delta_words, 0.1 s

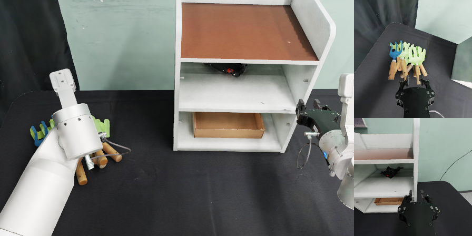R 325 502 530, 1 22 98, 100 -1 0, 29. L -204 601 479, -21 81 55, 90 -7 43, 38. Camera 719, 2 72 69, 100 -3 0

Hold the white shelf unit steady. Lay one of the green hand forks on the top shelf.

R right 0 tipaway 0 close 1 L right 10 down 3 away 6 ccw 2 tipright 1 close 1
